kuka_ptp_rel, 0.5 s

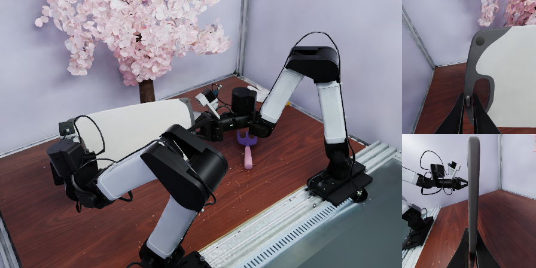R joints 36 108 37 71 -40 13, 287 51 175, 23 97 0, 95 -22 -22, 7. L joints 26 68 26 25 38 13, 355 363 197, 95 -22 -23, -23 -97 -4, 16. Camera -429 535 788, 65 -48 -58, -60 -80 0

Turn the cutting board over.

R: PTP_REL {A1 -0.19, A2 -0.58, A3 0.09, A4 -0.69, A5 -0.52, A6 -3.46}
R: GRIP(0.0)
L: PTP_REL {A1 0.17, A2 8.13, A3 -4.59, A4 24.68, A5 -0.46, A6 -4.54}
L: GRIP(33.8)
